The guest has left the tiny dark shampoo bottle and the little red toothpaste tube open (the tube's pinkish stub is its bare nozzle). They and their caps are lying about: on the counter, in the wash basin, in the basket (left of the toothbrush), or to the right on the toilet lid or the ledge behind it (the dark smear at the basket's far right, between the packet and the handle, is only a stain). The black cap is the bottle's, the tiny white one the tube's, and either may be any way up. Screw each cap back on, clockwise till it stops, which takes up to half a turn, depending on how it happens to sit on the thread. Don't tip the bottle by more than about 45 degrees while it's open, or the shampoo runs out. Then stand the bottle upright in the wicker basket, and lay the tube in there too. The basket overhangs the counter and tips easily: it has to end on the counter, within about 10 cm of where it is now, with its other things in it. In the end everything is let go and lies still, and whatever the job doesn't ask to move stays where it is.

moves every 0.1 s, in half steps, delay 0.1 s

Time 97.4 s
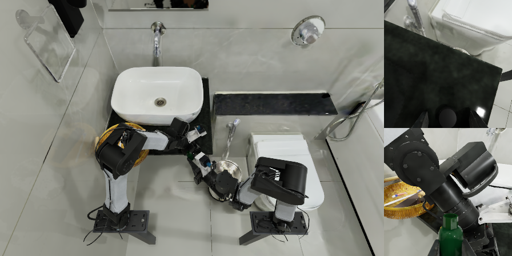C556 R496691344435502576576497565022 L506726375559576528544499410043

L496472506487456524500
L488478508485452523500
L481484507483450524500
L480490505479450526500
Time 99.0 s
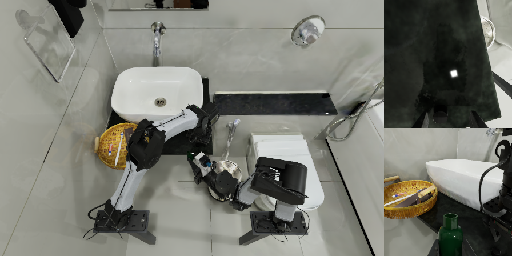C556 R496691344435502576576497565022 L509721378505599511596498472043

L469524473475478512500
L467524478483486511500
L473524486488490508500
L476528492490492507500
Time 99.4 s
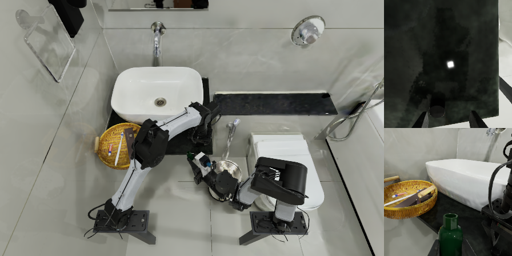C556 R496691344435502576576497565022 L508722376502600505598499479043

L477530494490494507500
L476532492490494507500
L479528493492494506500
L479522493491494504500
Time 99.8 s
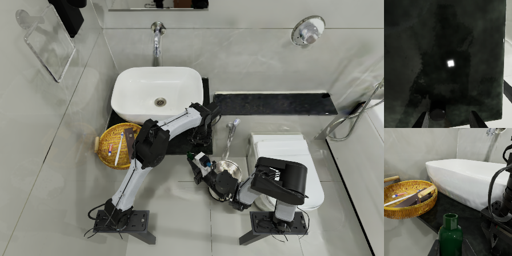C556 R496691344435502576576497565022 L507724375501600504598500480043

L480520496493494504500
L480518496493494504500
L480518496494494505493
L483516497494496505493
